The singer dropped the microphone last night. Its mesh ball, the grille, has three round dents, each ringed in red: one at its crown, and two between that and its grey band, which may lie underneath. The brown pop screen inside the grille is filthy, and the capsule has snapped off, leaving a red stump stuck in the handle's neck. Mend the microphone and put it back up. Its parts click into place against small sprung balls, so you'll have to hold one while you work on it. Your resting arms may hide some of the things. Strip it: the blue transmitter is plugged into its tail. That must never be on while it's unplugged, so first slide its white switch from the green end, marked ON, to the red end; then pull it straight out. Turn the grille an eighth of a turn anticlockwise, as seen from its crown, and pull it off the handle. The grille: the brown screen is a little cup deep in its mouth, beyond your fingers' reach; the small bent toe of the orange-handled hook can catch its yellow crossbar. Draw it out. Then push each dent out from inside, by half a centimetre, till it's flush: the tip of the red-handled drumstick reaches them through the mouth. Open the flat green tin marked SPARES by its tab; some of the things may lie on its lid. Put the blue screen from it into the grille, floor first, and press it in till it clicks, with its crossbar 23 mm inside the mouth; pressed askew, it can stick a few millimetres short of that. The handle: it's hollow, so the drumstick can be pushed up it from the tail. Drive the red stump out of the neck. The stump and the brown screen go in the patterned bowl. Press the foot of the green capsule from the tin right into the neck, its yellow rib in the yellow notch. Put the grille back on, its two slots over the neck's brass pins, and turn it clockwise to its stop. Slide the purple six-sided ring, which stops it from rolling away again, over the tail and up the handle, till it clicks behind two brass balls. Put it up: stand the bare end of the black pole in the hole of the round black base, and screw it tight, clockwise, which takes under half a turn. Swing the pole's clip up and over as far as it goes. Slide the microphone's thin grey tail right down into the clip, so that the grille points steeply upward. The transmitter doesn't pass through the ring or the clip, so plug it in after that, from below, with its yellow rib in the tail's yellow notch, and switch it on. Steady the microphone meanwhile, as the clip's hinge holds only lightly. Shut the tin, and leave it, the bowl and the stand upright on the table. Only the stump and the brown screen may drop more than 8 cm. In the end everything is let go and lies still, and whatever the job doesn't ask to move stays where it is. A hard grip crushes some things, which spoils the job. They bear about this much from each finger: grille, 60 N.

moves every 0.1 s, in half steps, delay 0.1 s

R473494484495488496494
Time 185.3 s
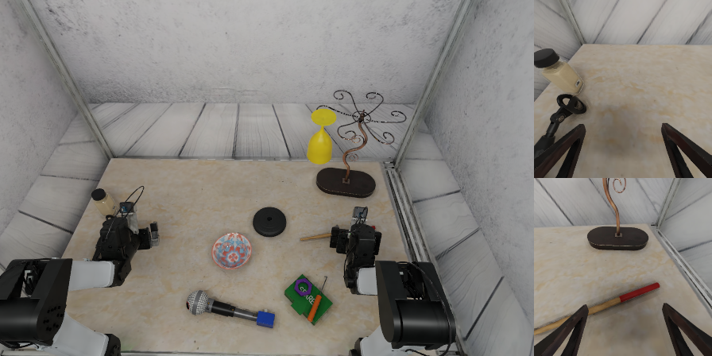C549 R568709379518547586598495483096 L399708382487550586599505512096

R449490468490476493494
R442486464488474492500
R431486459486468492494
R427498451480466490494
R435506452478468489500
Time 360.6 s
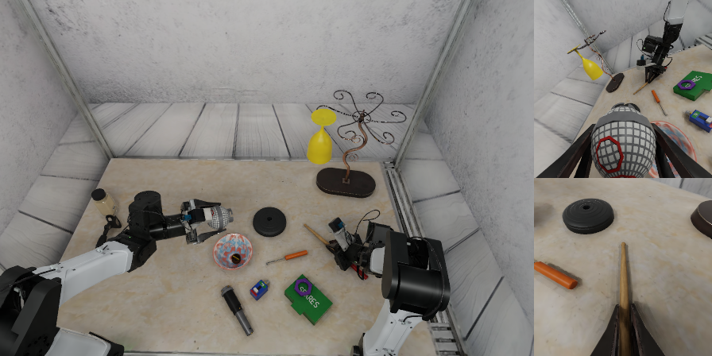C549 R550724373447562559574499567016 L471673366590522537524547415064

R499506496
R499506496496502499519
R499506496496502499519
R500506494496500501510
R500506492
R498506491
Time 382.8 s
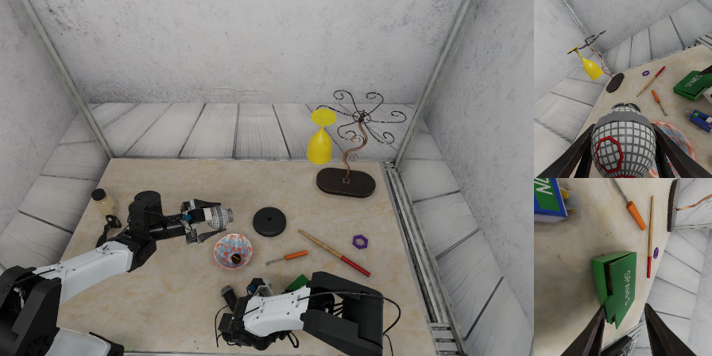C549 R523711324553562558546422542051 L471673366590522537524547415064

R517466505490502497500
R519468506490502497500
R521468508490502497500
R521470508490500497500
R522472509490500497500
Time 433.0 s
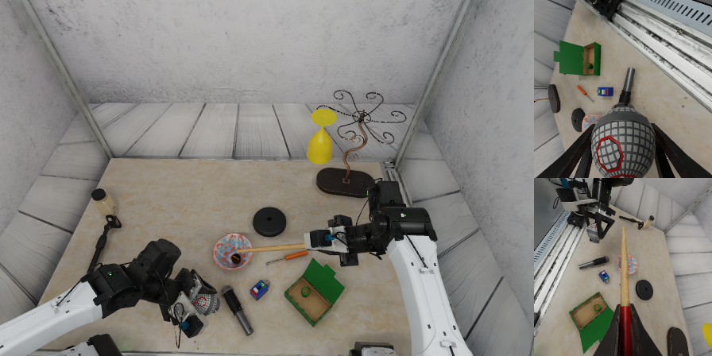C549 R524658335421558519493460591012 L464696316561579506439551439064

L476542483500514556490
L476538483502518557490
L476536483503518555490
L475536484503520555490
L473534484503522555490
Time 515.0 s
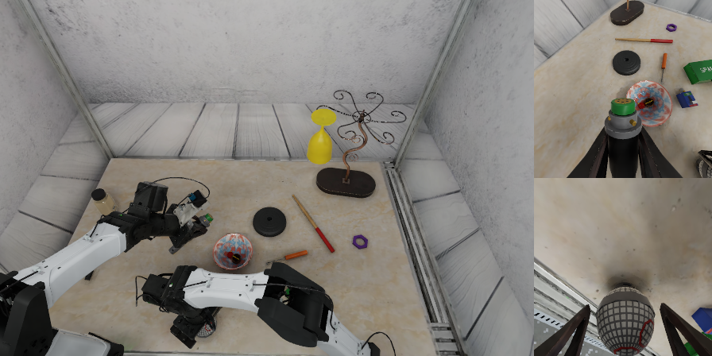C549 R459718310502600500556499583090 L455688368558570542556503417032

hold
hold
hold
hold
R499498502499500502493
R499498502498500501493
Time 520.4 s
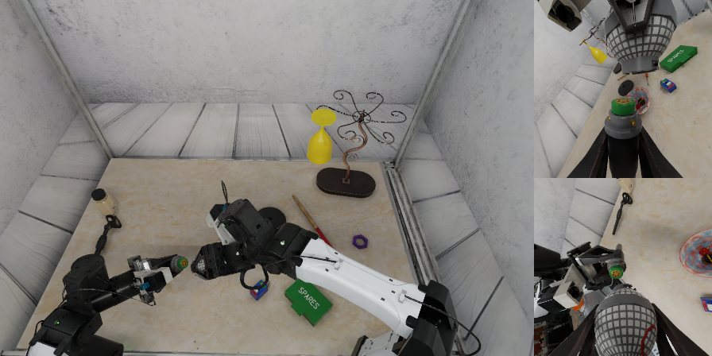C549 R465663326425566510562564546064 L447675334576528559532563429032

R467494513504504507490
R465496513502504507490
R469496514502504507490
R475492515505504506490
R477490514505504506490
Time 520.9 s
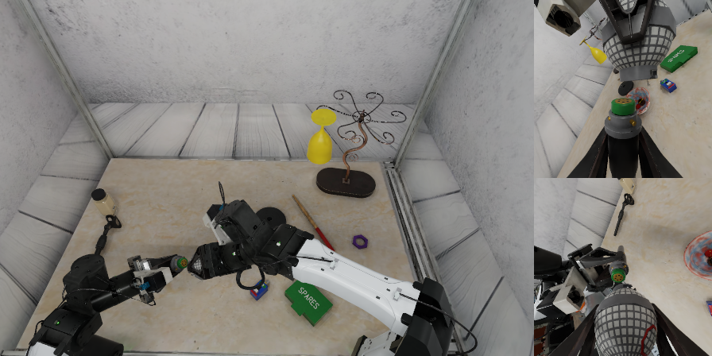C549 R463664326425565509561565545064 L447675334576528559532563429032

R480490513505504506490
R480490513505504506490
R480490513505504506490
R482490511505504506490
R486488511503502505490
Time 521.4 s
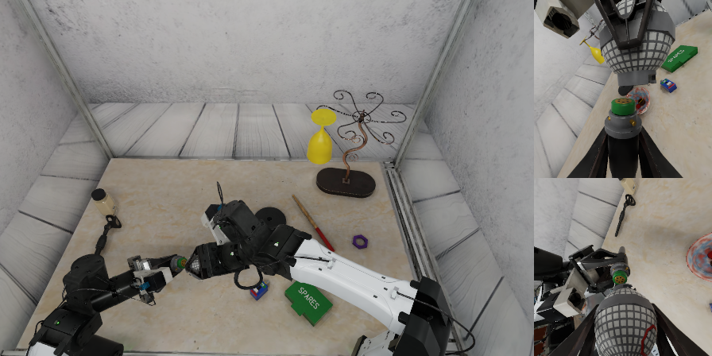C549 R461664327424564510561565546064 L447675334576528559532563429032

R491486508
R496488505
R499492504
hold
hold
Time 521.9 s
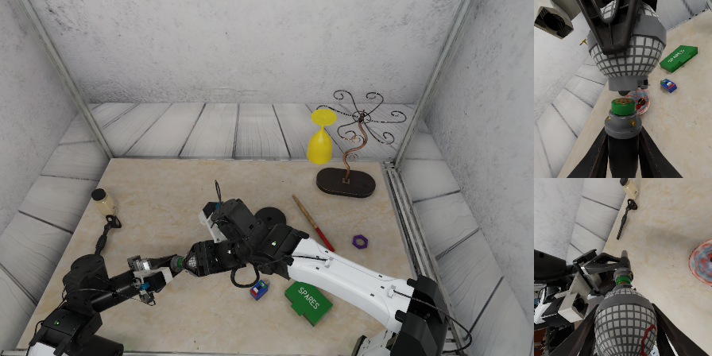C549 R460663328423562511560566546064 L447675334576528559532563429032

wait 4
R498502499502502499490 L500500500
R496502501 L498500501
R493504502502504499490
R489504501502506499490
R485504500504506499490 L505500497
R485502502504506499490 L505500497
R489500503 L505500497
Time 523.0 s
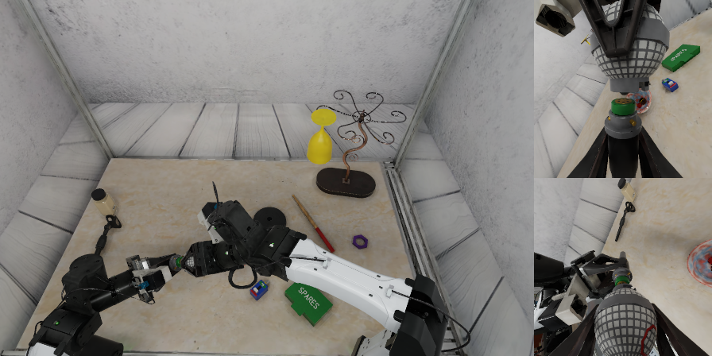C549 R459663328424563514562564545064 L446675335575528560533563430032

R493500504 L502500499
R496500501
R494500498
R494500498
R495500496
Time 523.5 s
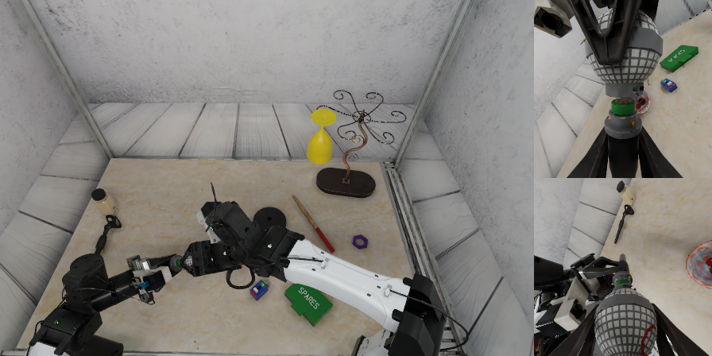C549 R458663329424563516563564545064 L446675335575528559533562429032

R496500499
hold
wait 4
R496500501
R494502500
R489504501
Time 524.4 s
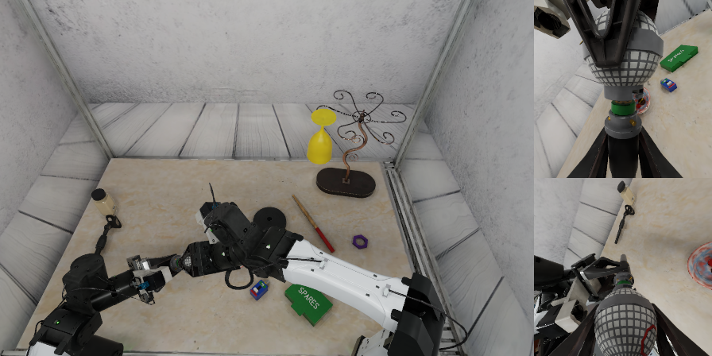C549 R457663329424563516562564545064 L446675335575528559533562429032

R489506501
R489506503
R488506505
R488504505
R487504502
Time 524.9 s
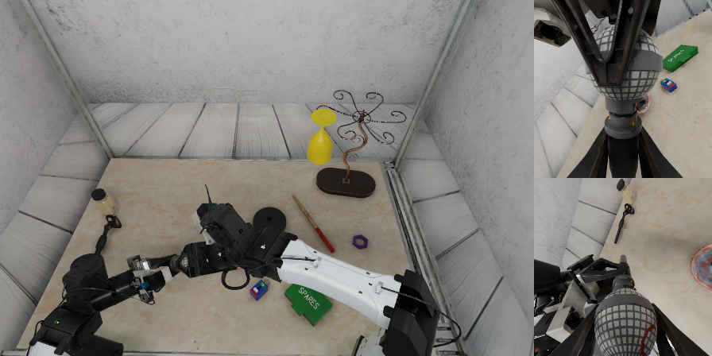C549 R455665329424563516563564545064 L446675335575528559533562429032

R487504502
R487506502
R487506502
R489508503
R491506502
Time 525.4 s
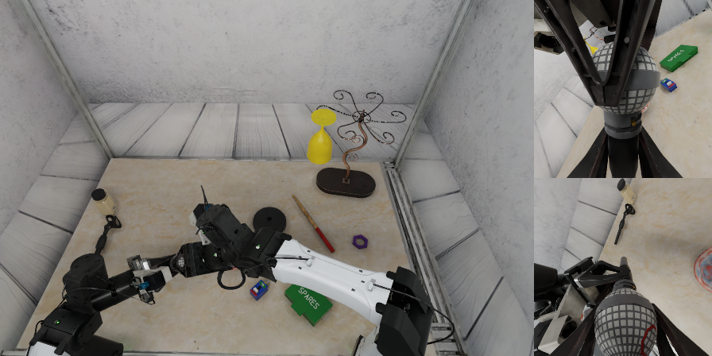C549 R453667330424563516563564545064 L446675335575528559533562429032

R494502500
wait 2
R496502501
R493504502
R494504500
R494504500
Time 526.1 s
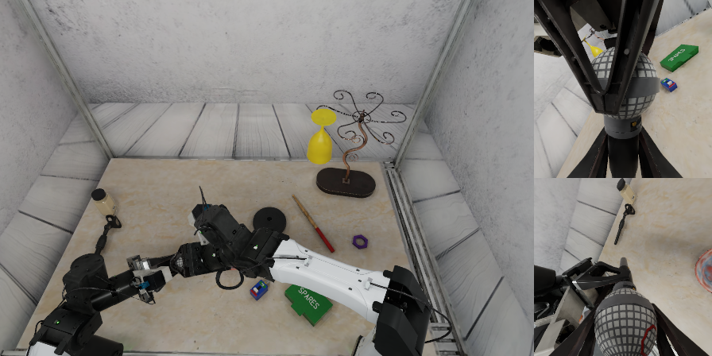C549 R452667330424563516563563545064 L446675335575528560533562429032

R496502499473520507490
R494502498448540514490
R496502499426558518490
R496502499417566519490
R496504499410570522490
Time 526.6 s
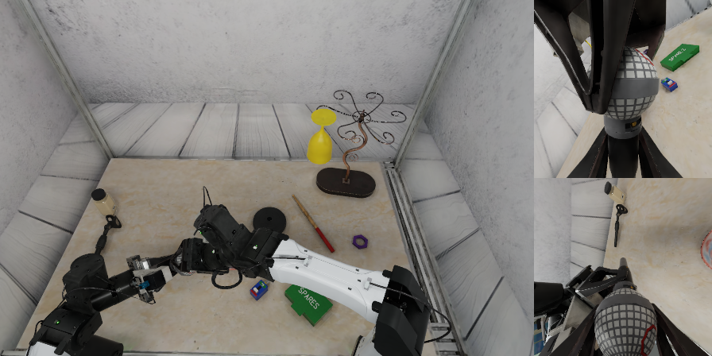C549 R452667330424563517565574518064 L446675335575529560533562429032

R496504499408572521490
R496504499433552516490
R496504499459532511490
R496504499479516506490
R495502503484512506490 L502496501
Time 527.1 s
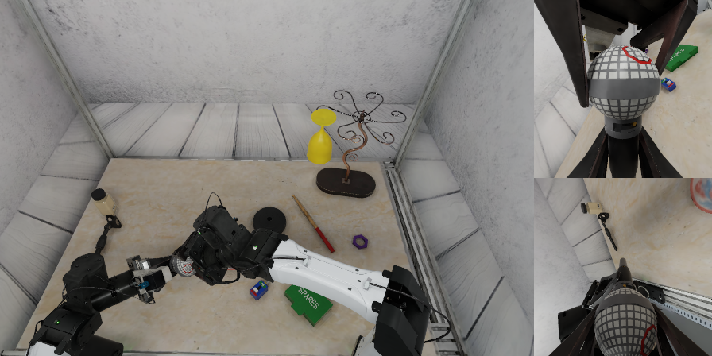C549 R452667330424563516557576470064 L446676334575529559533561428032

R494500505486512506490 L501494502
R494500505488512507490 L499494504
R494498505488512507490 L499494504
R494500505488510507490 L501494504
R497500503493506504490 L499494504
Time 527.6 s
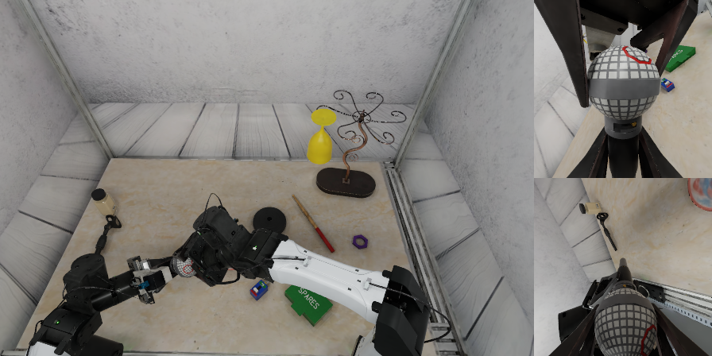C549 R452668330425564516557576469064 L446676334576530558533560427032

R500500500498502501490 L499492504
R500500500498502501529 L499492504
R500500500498502501529 L499494504
R500502500500500500518 L499496504
R505508497 L498504501
R507510496 L498510499494496500490
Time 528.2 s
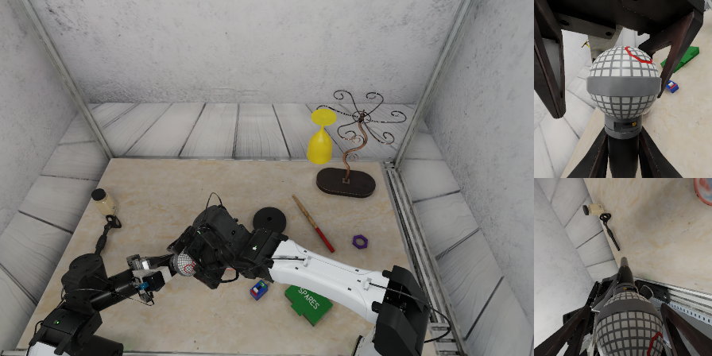C549 R451666330423561517554577467092 L447674335576526559532564430032

R507512496500498494500 L498510499493496502490
R507512496500498494500 L498510501493496502490
R507512496500498494500 L495510503493494502490
R507512496500498494500 L495510503494496500490
R505510497 L496510501494496500490
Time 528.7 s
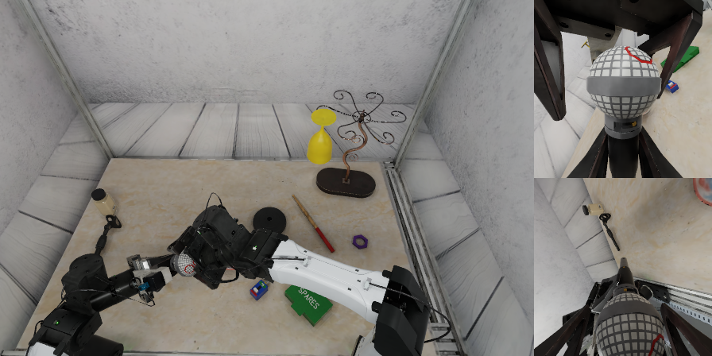C549 R452667330424562517555577466092 L447674335575527560532564430032

R504506499 L498506499
R502504499 L500506500
hold
hold
hold
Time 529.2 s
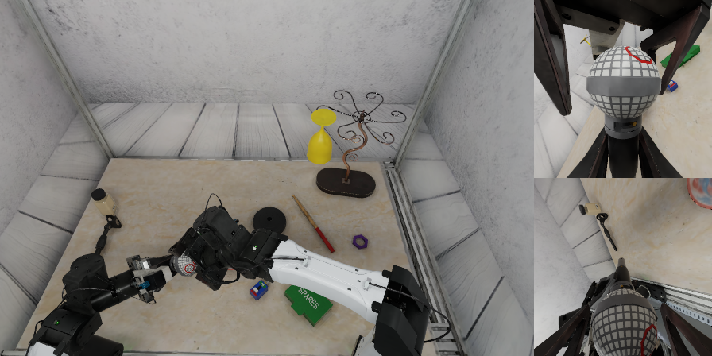C549 R452668330425564516557576467092 L446675335575528560533562429032

hold
R510492501
R521484500
R530476498
R537466496
R556450494
R576440497503502503500
R566452496
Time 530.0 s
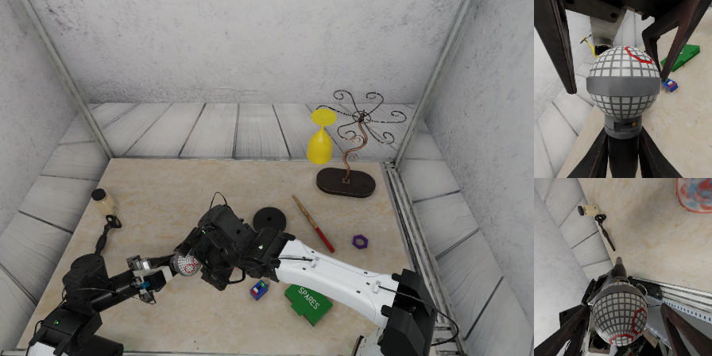C549 R457665329426565517558575467092 L446675335575528560533562429032

R569482506504500493500
R573512515505500485500
R586526525504502478500
R595528526507502477493
R595526524509500478493
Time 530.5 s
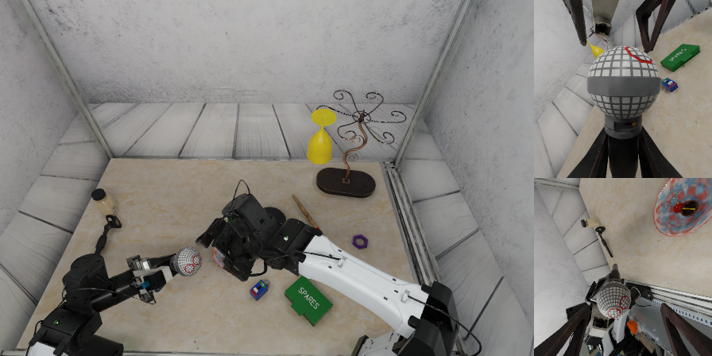C549 R470663334431569522562572468090 L446675335575529560533562429032

R596528522509500478500
R571522513507498483500
R569522512507498483500
R574524518508500481500
R587528523509502478500
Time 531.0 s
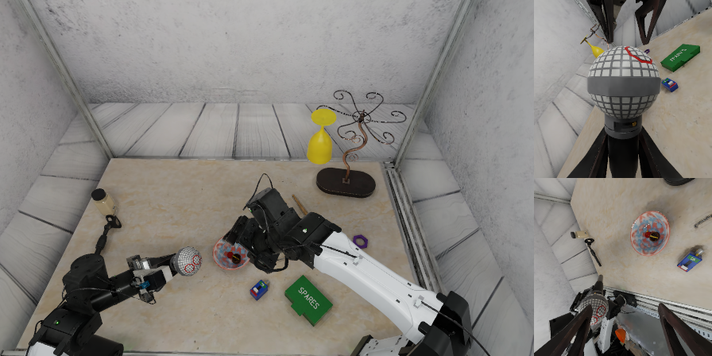C549 R484667339440576525570565471085 L446675335575528560533563429032

R572520517507502483500
R571522515509502482493
R577526516510502480493
R587530523511502478500
R572522519508502481500
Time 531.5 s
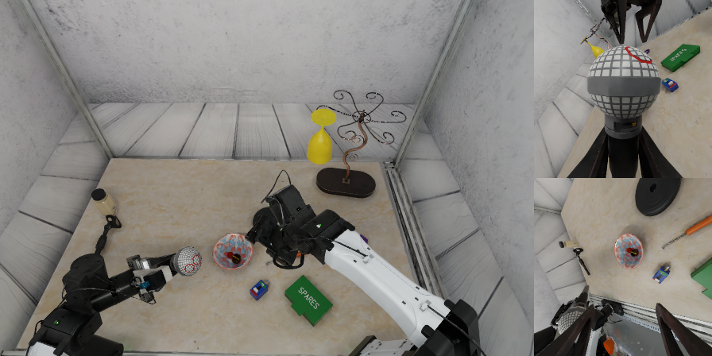C549 R497672344449581530576558472079 L446675335575528560533563430032

R568522516509502482500
R572526517510502480500
R586532521511502478500
R570522518509502482500
R568522518509502482493
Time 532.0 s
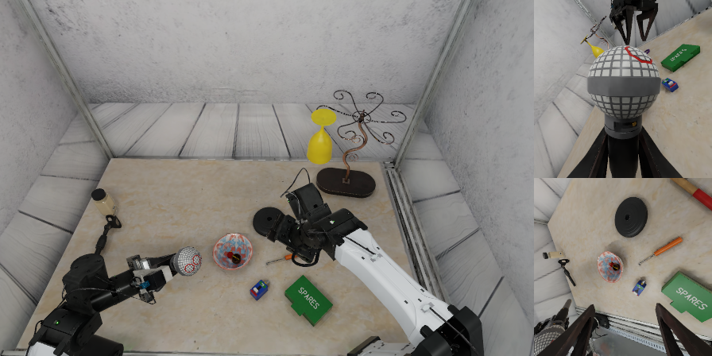C549 R511678350461585535582550473079 L446675335575528560533563430032

R572524519510502480493
R583530522511502478500
R565520519511502483500
R563518521513500483500
R566518524516502482500
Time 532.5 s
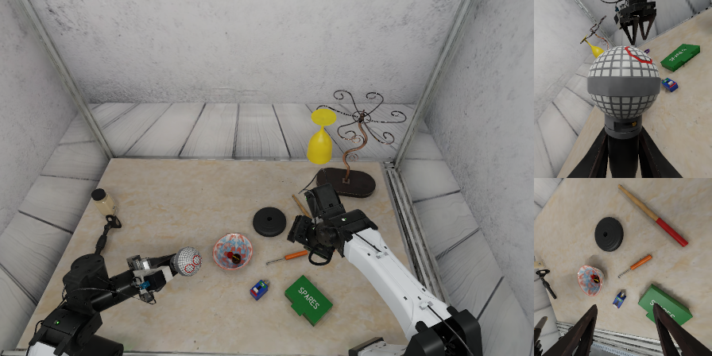C549 R524684354472588538588540473073 L446675335575528560533563429032

R581526530516504480500
R564518523513504483500
R562516524513502483500
R565518527516502482500
R578530531515502477500
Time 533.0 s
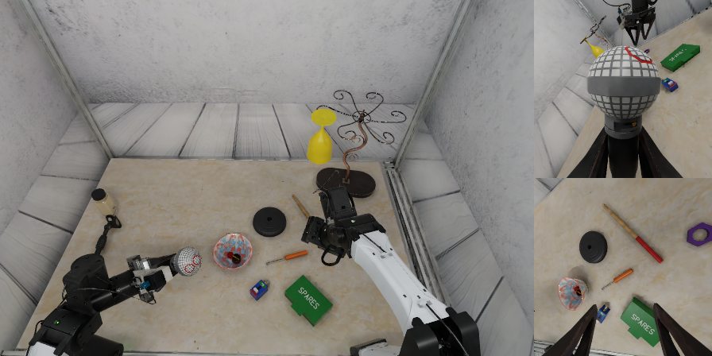C549 R536689358483588544591531474073 L446675335575528560533563429032

R564524523511502483500
R561522526514502481500
R564528529514502479500
R578540531513504477500
R563528527511504483500
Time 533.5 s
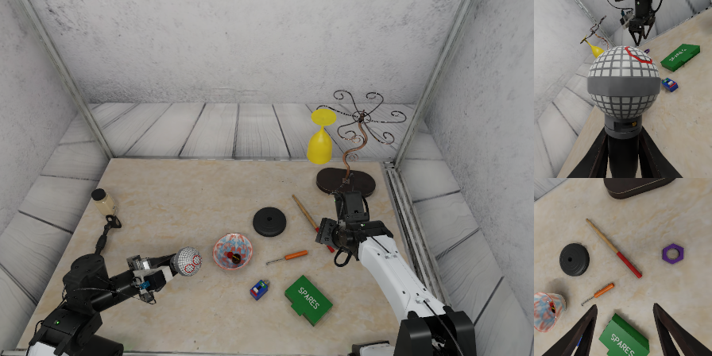C549 R548695363494587549594521474073 L446675335575528560533563429032

R561526528512502481500
R564526531514502479500
R572534532515504477500
R564530525511504483500
R553520524513502483500
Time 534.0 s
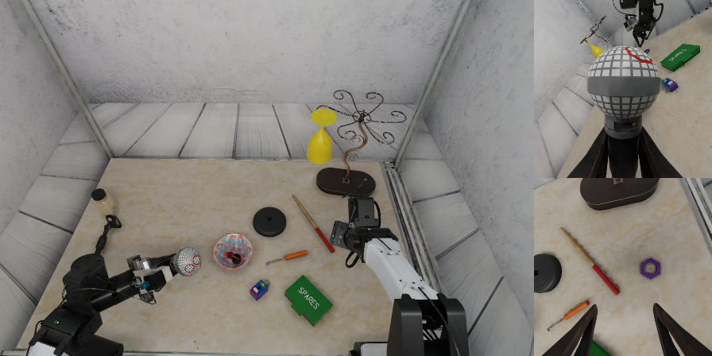C549 R561702367506585553596511473073 L446675335575528560533563429032

R547512526513502485500
R544516521512504487500
R541516516510504488500
R534514512509504490500
R530510511509504492500
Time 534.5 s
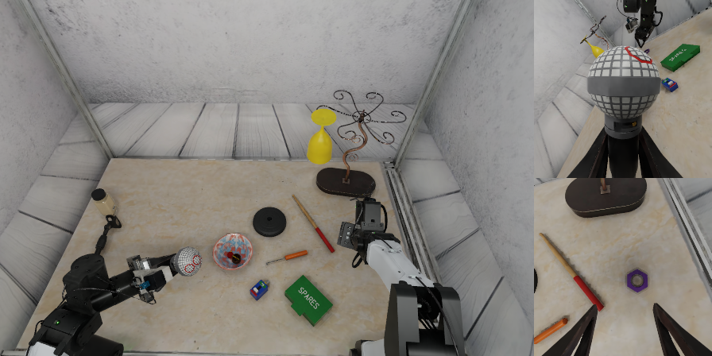C549 R569706371513581557596503473073 L446675335575528560533563429032

R526508510508504494500
R525510507506504495500
R526510505506504495500
R526512505504504495500
R520510502503504497500
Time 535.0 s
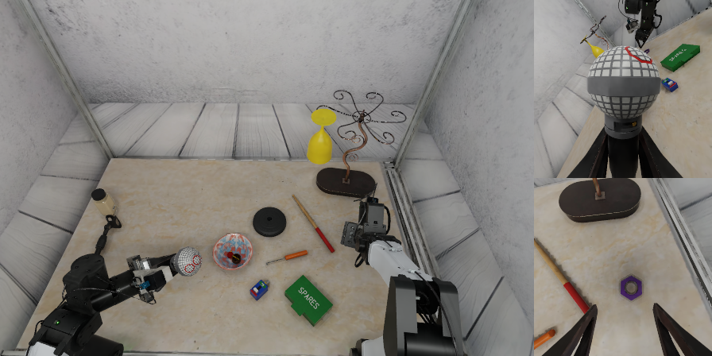C549 R572707372516579559596501472073 L446675335575528560533563429032

R515506500
R509504496
R509504496
R510504495
R510504495
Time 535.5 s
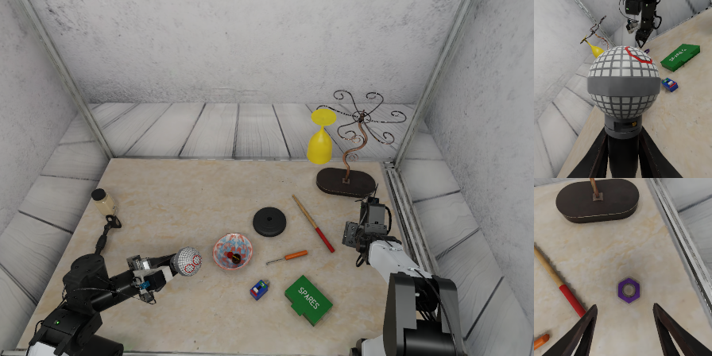C549 R573708373517579559596500473073 L446675335575528560533563429032

R507504496
hold
hold
hold
hold
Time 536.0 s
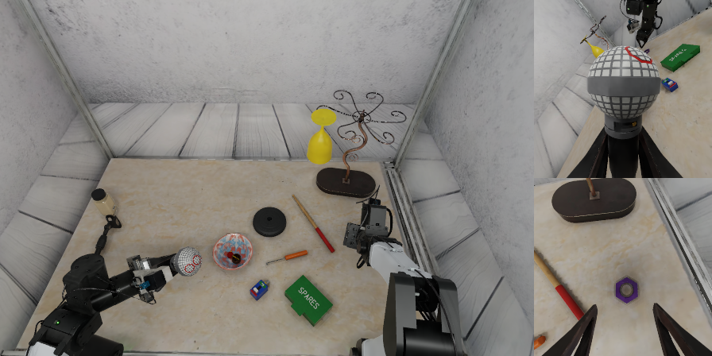C549 R574709373518578559596500471073 L446675335575528560533563429032

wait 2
R506524508502502501500
R510546515502504501500
R510548515
R508548517
R508534523504504499500
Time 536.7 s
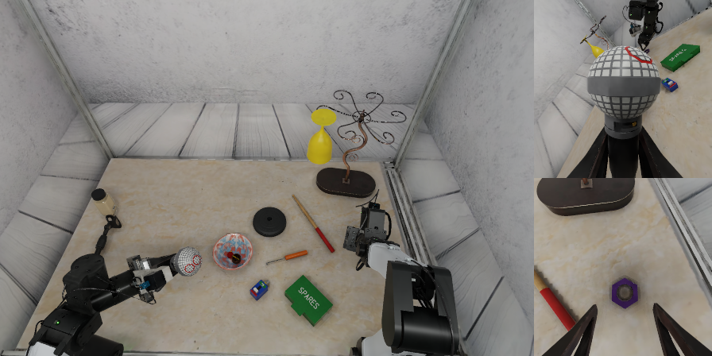C549 R575715373519579558595499470073 L446675335575528560533563429032

R507534525504504499500
R507530519
R504524514
R505520512
R503522511
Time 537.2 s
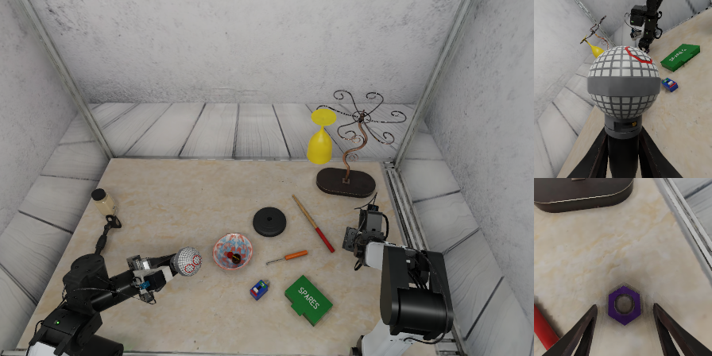C549 R576721376520578559595499469073 L446675335575528560533563429032

R502524509
R502524507
R502524507
R503522505
R501516504
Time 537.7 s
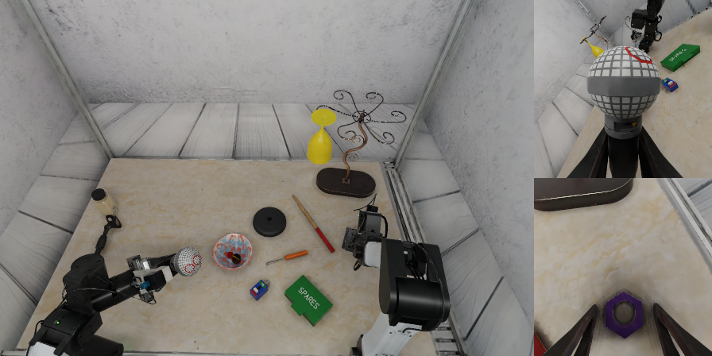C549 R577724378520578560595499468073 L446675335575528560533563429032

R499510502
R498508499
R498510499
R498510499
R498510499
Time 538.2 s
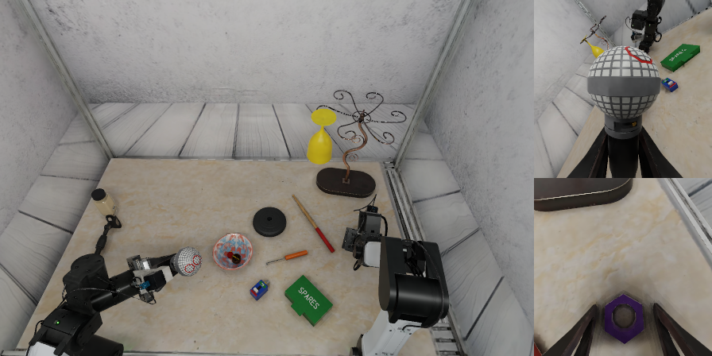C549 R577725378521577560595500468073 L446675335575528560533563429032

R499508498
R497506497
R497506495
R497506495
R497506495
R497506495
R497506495
R497506495
R497506495
R499506496
R499506496
R499506496
R497506495
R499506496
R499506496498500501460
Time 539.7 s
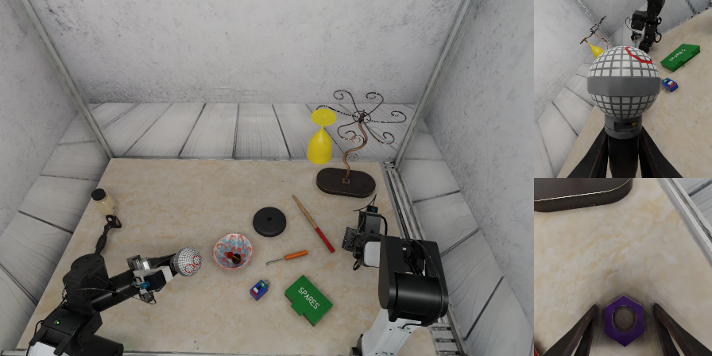C549 R577725379521577560595500468073 L446675335575528560533563429032

R499506496498500501460
R500506494496500499478
R502504494496500499486
R502506494496500499486
R502504494496500499486
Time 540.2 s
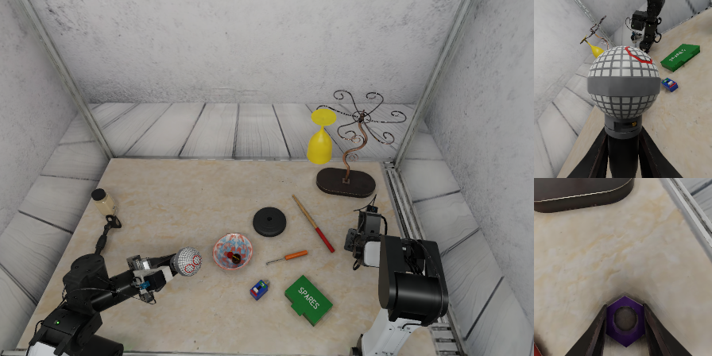C549 R577725379520577561595501468046 L446675335575528560533563429032

R502504494
R502504494
R501504496
R501502496
hold
R501502496
hold
R501502496
R499472498 L505496518486496498490
R497442497 L512494539473490494490
R497436497 L512488543473490494490
R485416500510496495490 L511468555472482490490
R473392515524492490490 L511456564472478488490
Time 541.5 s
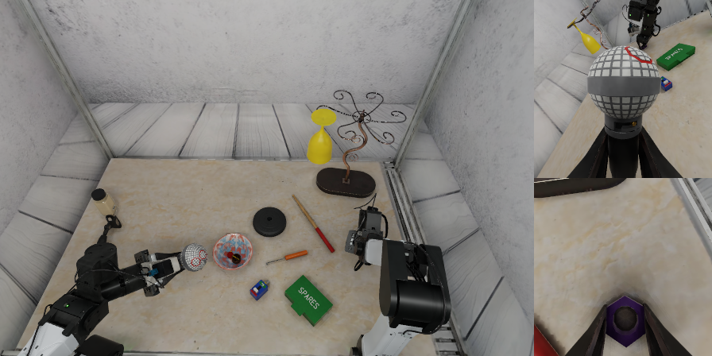C549 R576724374519583553595499468046 L449680339574539555533550420032

R476396526530492490490 L508454552483480489490
R462400524537490486490 L508462550480480490490
R450412514538488484490 L505476545476480491490
R435412508541484481490 L508470550473480492490
R433398514547484481490 L508470552471480492490
